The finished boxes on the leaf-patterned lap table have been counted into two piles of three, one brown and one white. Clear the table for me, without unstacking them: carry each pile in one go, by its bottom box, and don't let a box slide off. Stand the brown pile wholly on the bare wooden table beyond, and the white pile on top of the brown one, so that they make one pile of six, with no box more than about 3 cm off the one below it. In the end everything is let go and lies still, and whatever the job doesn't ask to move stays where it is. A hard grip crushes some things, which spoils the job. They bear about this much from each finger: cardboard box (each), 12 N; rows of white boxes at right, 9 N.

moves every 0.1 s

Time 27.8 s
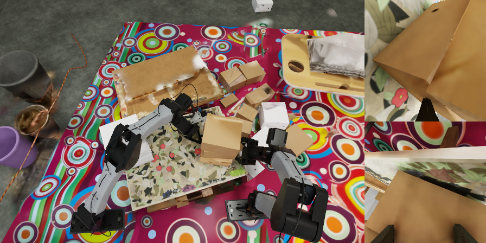C564 R549719327438565544481542411064 L518721335567559455542420457000

R487471507505494505500 L514463490501504492500
R487475506505494506500 L513463489501504492500
R486477506505494506500 L513463488501504492500
R486478505505494506500 L513461488501504491500
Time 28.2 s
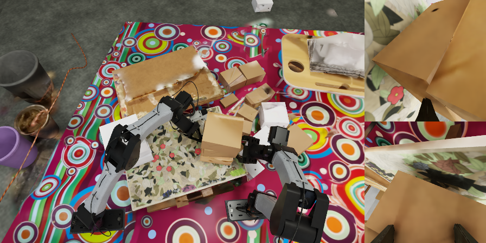C564 R549716327439565545481543412064 L518718335567559455542420457000

R486479505505494506500 L513462489501504491500
R486474505504494506500 L512458488501504491500
R486469505504494506500 L512453488501504491500
R486472505505494506500 L513457488501503491500
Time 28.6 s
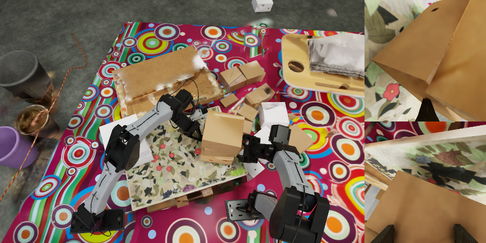C564 R549713327439565545481543412064 L518715335567559455541420457000

R486477506505494506500 L513461489502503491500
R486482505504494506500 L512466488501503491500
R486483505504494506500 L512466488501503491500
R486483505504494506500 L512466488501503492500
